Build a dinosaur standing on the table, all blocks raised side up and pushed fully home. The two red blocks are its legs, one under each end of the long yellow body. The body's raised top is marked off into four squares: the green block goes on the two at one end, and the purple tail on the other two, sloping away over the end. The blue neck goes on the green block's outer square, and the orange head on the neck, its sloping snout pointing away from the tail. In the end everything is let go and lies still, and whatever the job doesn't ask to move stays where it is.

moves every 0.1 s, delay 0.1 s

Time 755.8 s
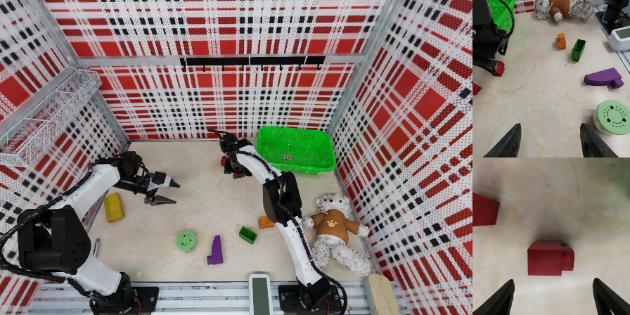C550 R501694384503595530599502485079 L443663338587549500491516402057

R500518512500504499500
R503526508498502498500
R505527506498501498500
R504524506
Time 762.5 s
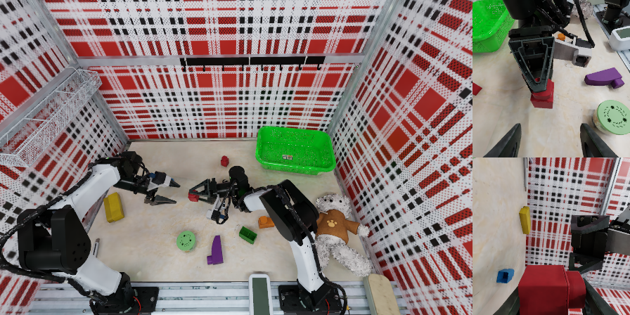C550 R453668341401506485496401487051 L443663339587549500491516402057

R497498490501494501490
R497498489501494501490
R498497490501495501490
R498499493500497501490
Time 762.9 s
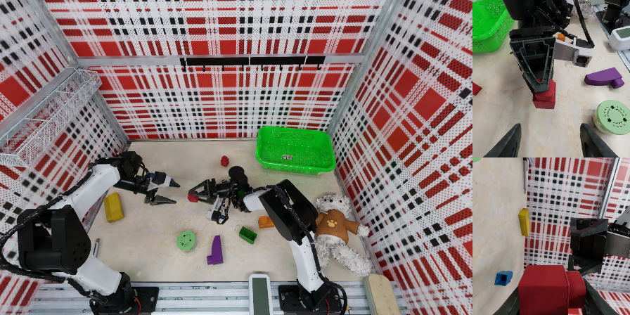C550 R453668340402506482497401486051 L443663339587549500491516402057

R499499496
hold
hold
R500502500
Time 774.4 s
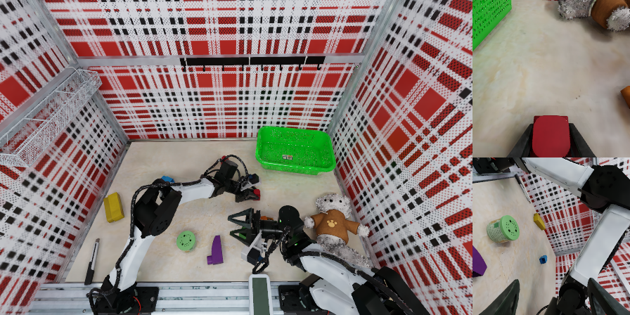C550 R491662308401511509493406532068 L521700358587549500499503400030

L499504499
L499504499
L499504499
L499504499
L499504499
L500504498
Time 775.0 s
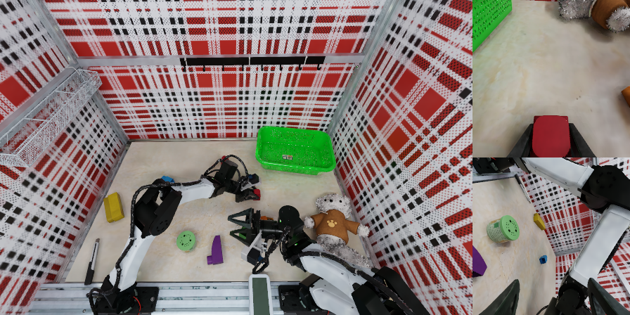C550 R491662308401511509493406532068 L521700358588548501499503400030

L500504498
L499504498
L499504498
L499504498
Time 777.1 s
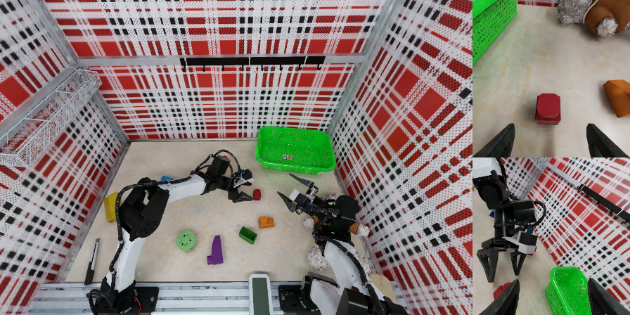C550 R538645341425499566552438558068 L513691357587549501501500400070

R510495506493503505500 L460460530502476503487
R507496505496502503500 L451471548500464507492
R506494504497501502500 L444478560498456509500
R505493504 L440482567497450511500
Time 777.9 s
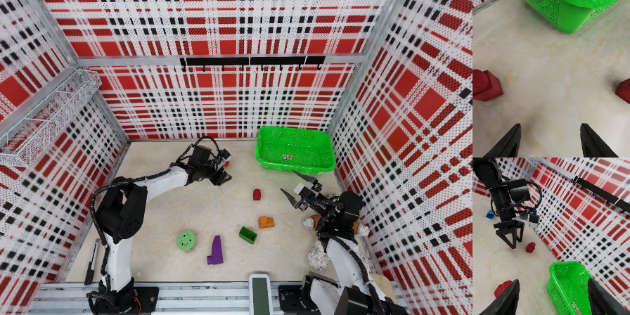C550 R541644343427500569557444560068 L485688381560566545563497422057

L474505549498464508500
L484513536498474507500
L492510528500483505500
L496498522503489503500
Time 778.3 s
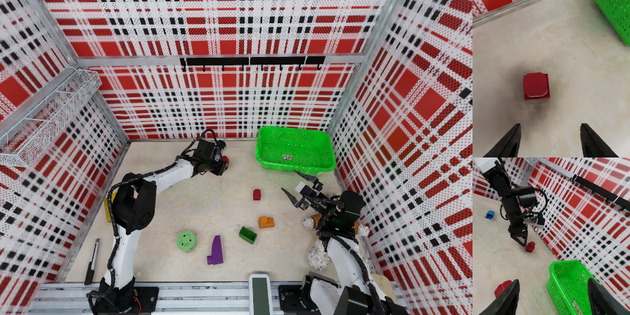C550 R542644343428500569558445561068 L479694393538573557583499444057

L500488519506493501500
L501480515507495500500
L501477513507497499500
L502476512507497499500
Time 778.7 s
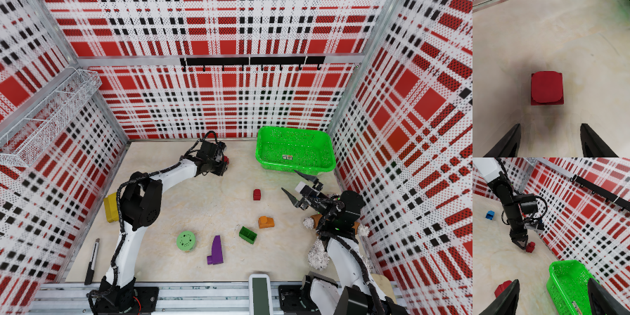C550 R542644343427500569557445561068 L478698395534575557586500449057

L502476511507497499500
L502476511507497499500
L502477511507498500500
L502478510507498500500
L501483507505499500500
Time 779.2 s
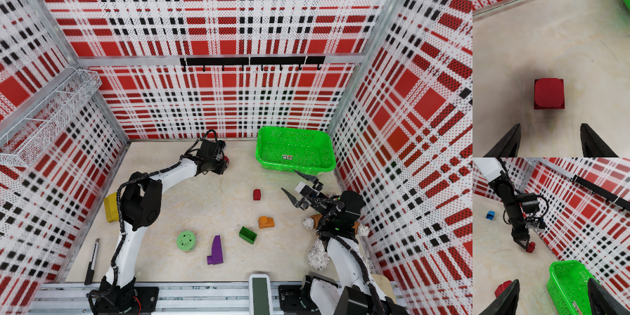C550 R542644343427500569557445561068 L478696397533574559587501450057

L500489504503499500500
L500491502
L500491502
L501493501
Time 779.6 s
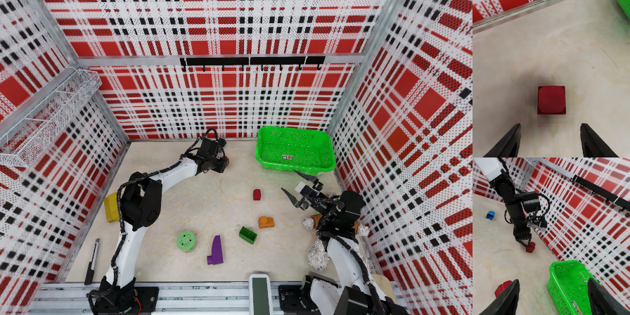C550 R542644343427500569557445561068 L478694398532573561587503451057

L501493501
L501493501
L501494500
L500495500
L500495500
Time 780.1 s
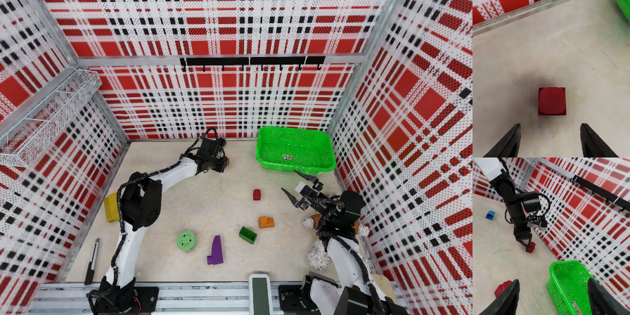C550 R542644343427500569557445561068 L478694399532572561587503451057

L500496500
L500496500
L500497500
hold
hold
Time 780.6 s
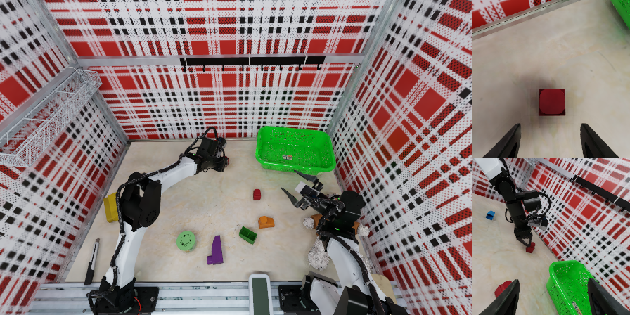C550 R542644343427500569557445561068 L479692399532572562587503451057

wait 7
L503507505
L506511510
L508515513500499500500
L507526511
L504540506495499503500
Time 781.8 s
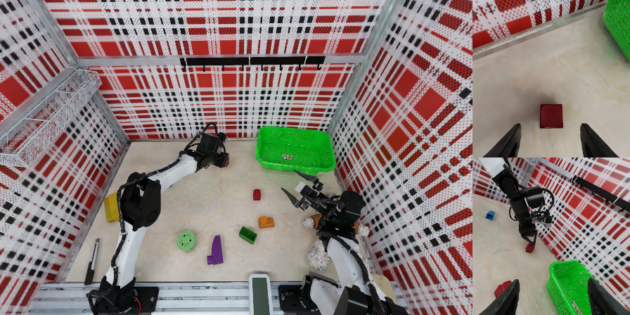C550 R542644343427500569557445561068 L481687403534567566587503451057

L503543503494499503500
L503539503494499503500
L502533502495499502500
L502530503496499502500
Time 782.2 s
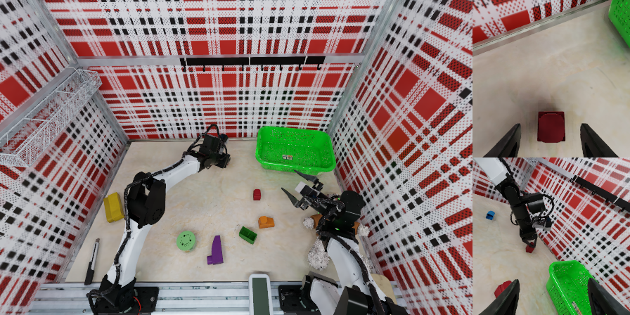C550 R542644343427500569557445561068 L482692405534568565587503451057

L502533502495500502500
L502533502495500503500
L501533499495500503482
L499532497494499503482
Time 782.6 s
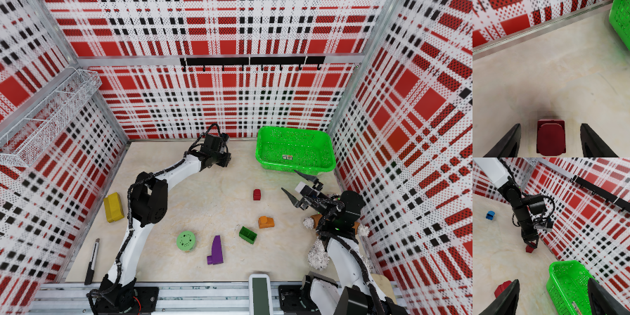C550 R542644343427500569557445561068 L483692407534567566587503452053

L499530496494500503491
L499530496494500503500
L499530496494500503500
L499529495495500503500
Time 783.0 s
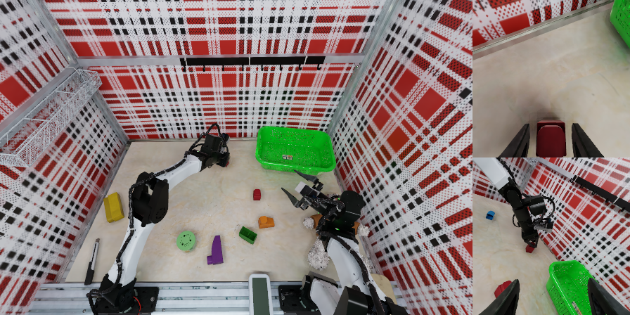C550 R542644343427500569557445561068 L483694407534568565587503452040

L498520495496499502460
L499507497498500501460
L500501499500499500470
L500501499500500500470
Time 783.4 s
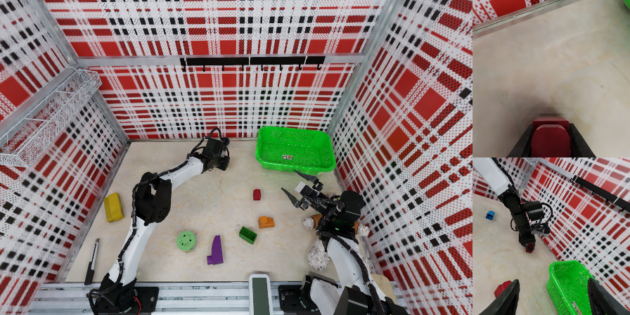C550 R542644343427500569557445561068 L483700406532571563587503452031

L499501499500500500470
hold
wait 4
L500501498
hold
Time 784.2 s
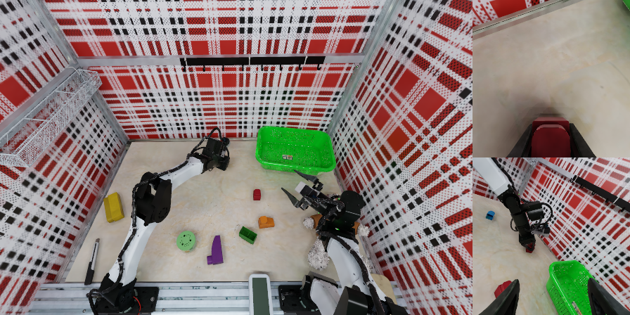C550 R542644343427500569557445561068 L483700406532571563587503452031

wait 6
L500478500501500499490
L500455501504500498490
L501443497504498498490
L503431496505497497490
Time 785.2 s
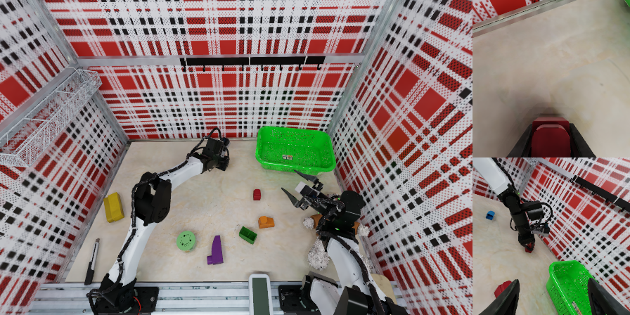C550 R542644343427500569557445561068 L482699405532572562587503452031

L510431483507492497490
L515436470508488496490
L518451453507484497490
L519465445506481497490
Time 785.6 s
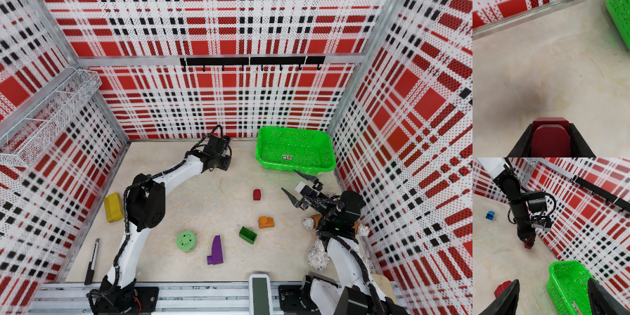C550 R542644343427500569557445561068 L485689395527574562590504456031

L517476447507478496490
L514481451508475496490
L511482454508474495490
L510482455509473495490
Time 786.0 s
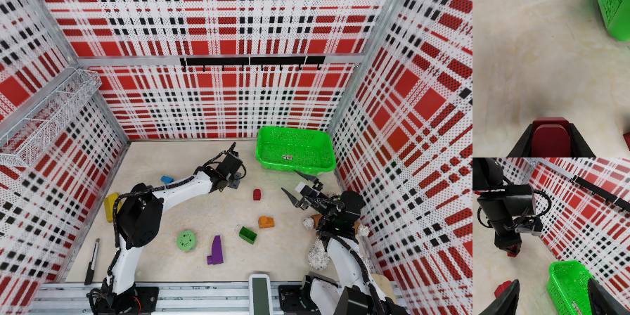C550 R542644343427500569557445561068 L493690371515576563595507469031

L505491465508475495490
L501500475508476495490
L495506493507481496490
L492509506507485496490
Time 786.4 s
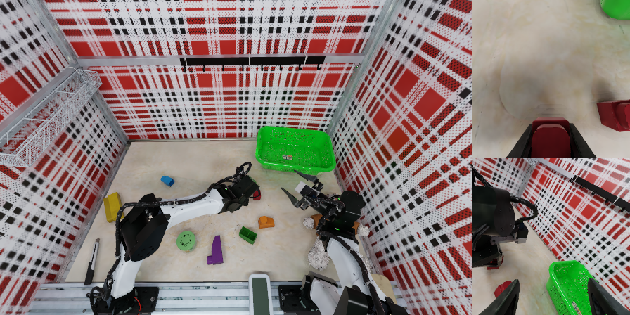C550 R542644343427500569557445561068 L499693354505574567599507485031

L493509512506490498490
L496509512505493498490
L498504512505495498490
L499498512505496498490
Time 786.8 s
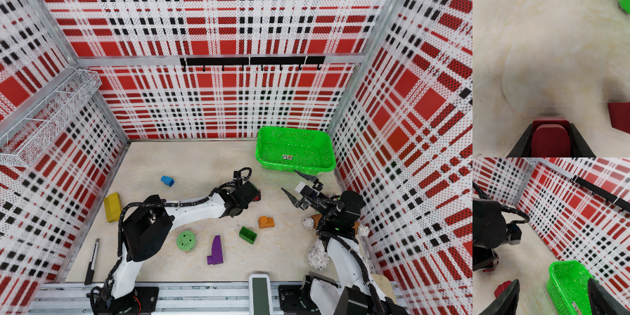C550 R542644343427500569557445561068 L497697353501573568600506492031

L500495513505496498490
L500494513505496499490
L500494512505496499490
L500495512505497499490
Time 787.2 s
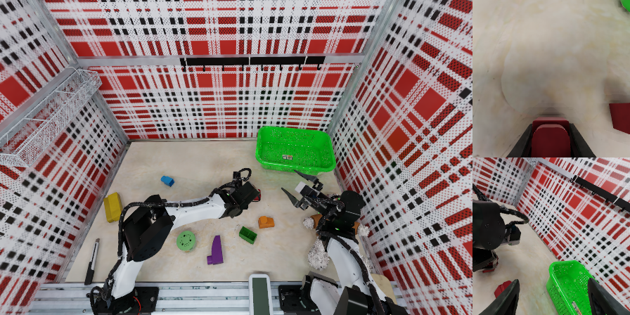C550 R542644343427500569557445561068 L497697353500573568600506493031

L500494511504497499490
L501493510503498498490
L502493508502499498490
L502495505
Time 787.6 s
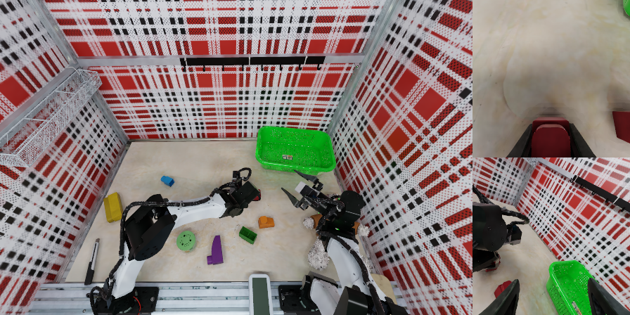C550 R542644343427500569557445561068 L497697355499571570600506496031

L501498501
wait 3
L501503499
L502505499498500500490
L502507499
L502509499
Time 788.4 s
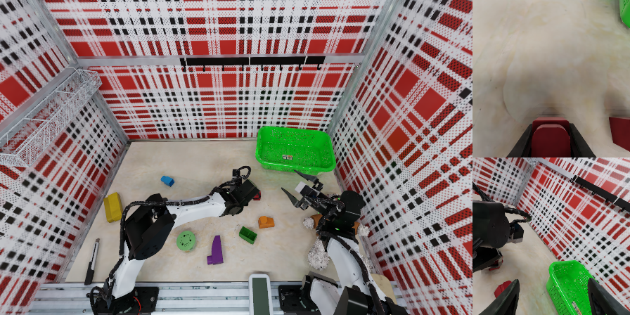C550 R542644343427500569557445561068 L497696357499570571600504497031

L500508498
L500505498
L501503498
L501503498
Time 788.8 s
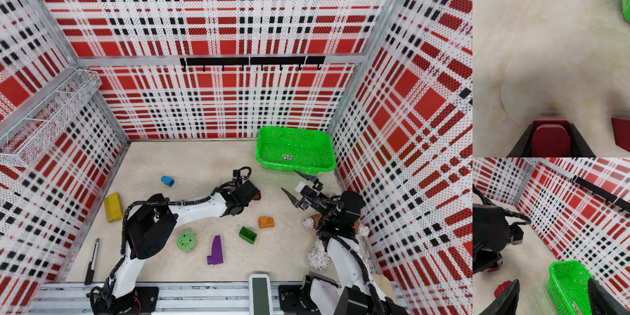C550 R542644343427500569557445561068 L497698357499570571600505497031

L501503498
L501503498
L501503498
L501503498
L501503498
L500503499
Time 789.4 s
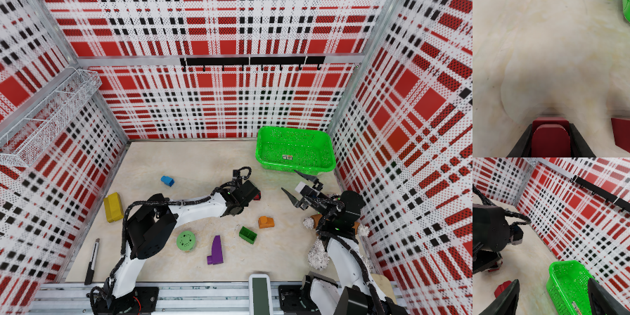C550 R542644343427500569557445561068 L498698357499571571600504497031

L500502499
hold
hold
hold
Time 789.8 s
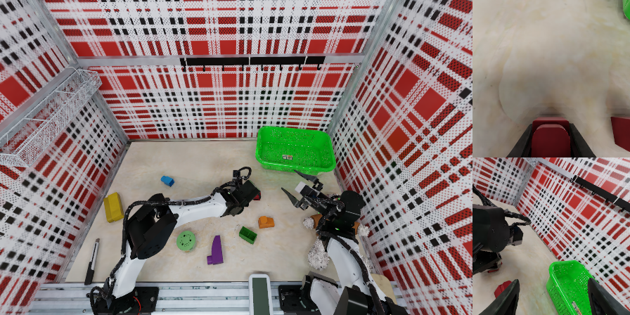C550 R542644343427500569557445561068 L498698357500571570600504497031

hold
L499502500
L499504500
L499505500
L499507499
L499508499
L499506499
L498505499
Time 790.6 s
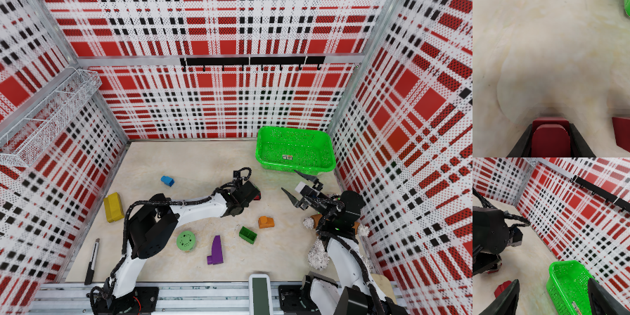C550 R542644343427500569557445561068 L498699357500571570600504497031

L498504499
L498504499
L498504499
L498503499
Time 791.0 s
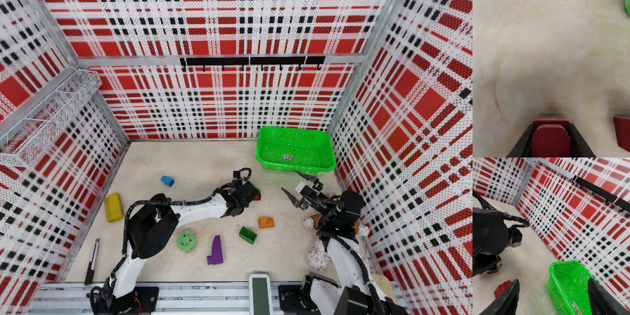C550 R542644343427500569557445561068 L498700357500571570600504497031

L498503498
L498503498
L498503498
L498503498
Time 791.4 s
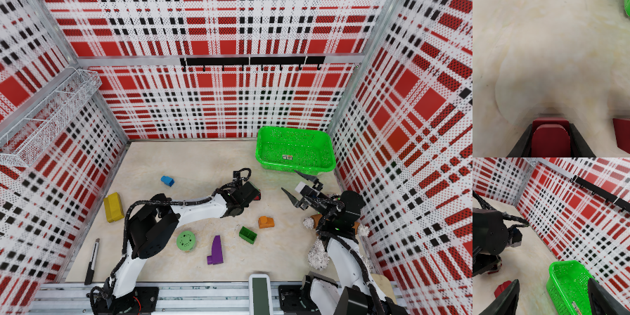C550 R542644343427500569557445561068 L498700357500571571600503497031

L498503498
L498503498
L498503498
L499502499500500501540
L499501499500500500540
L500500499500500500534
L503495502
R499500502497503503500 L504492503
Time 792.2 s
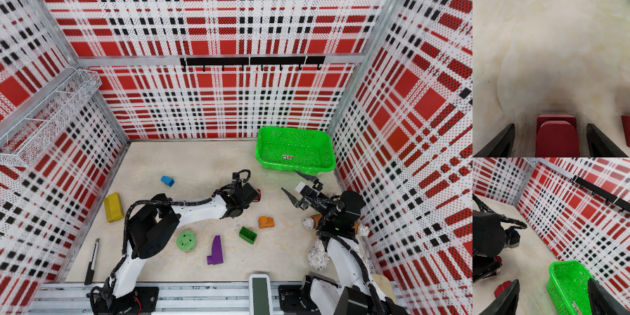C550 R542644343427500569557445561068 L497702356499571570600505497070

R498501505493506505500 L504492503
R497501508488510509488 L505478503503500496500
R497503511483512512488 L506464504505500494500
R498504514479515514493 L506460502505500494500
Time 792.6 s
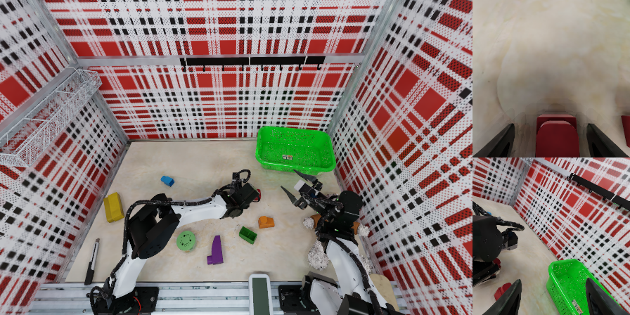C550 R541643344430500572561449560061 L497702356499571570600505497070

R500505516477517516500 L506457499505500494500
R500507517474520517500 L505454495504500494500
R501509517472522518500 L504454491504500495500
R502509518471523519500 L503452486503500496500
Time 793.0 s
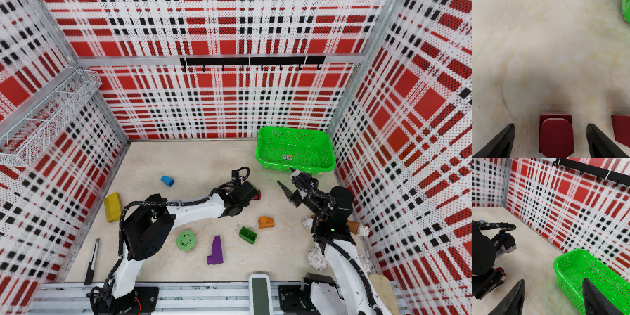C550 R538642347440506579574468559057 L497696356500570571600503497070

R503510518470524519500 L504449481503500496500
R503511518469525520500 L495445483503499497500
R503512517469526520500 L485441489504497497500
R503515516468526520500 L458447494504493498513
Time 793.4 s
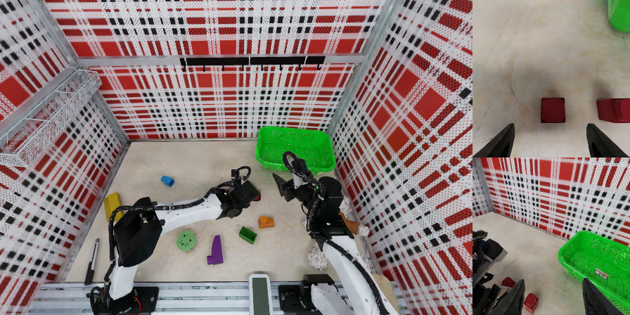C550 R536641352453518586587496549057 L497688351502571570600502496070

R503516515468526519500 L436456495505490499513
R502516513470525518500 L416470494504487500507
R501515512471525518500 L412476495505486500500
R500515510471524518500 L415479492506487499500
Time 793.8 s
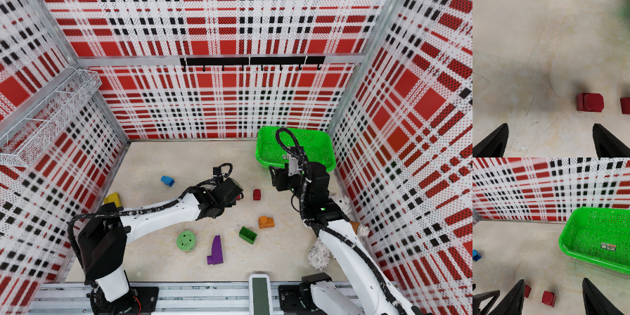C550 R534642357466535587594522527057 L477681347495572570600503504082

R499514509472524517500 L420479490507488498500
R498513507472523517500 L423480489508489498500
R497514506472522517500 L423482489509489499500
R496514504472522517500 L424486488508490500500
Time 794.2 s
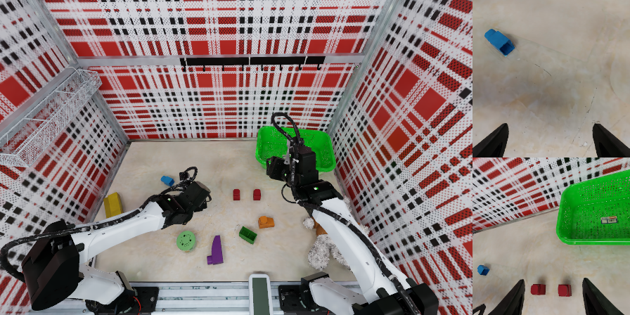C550 R532642362476552582591541500057 L449680341485571569598504518082

R494515503472522516500 L424489486507491500500
R492516501472521516500 L427490485507491500500
R492516501472521515500 L431492484506493500500
R493516499473520515500 L439494485506495500500
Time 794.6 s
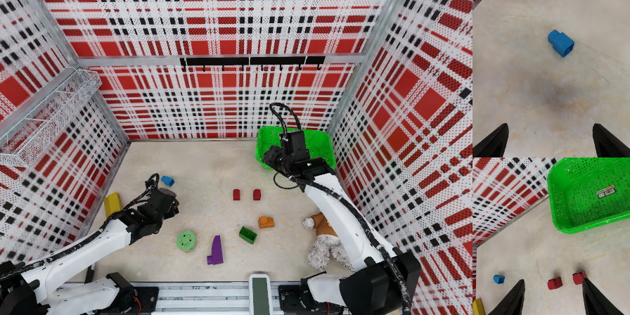C550 R530642366481567572580553472057 L421681334473569568594505533082

R491515498474519514500 L444495485505496501500
R489515495474518514500 L452496487504498501500
R488515495474517514500 L457496489504500501500
R487516493473517515500 L462497491504501501500
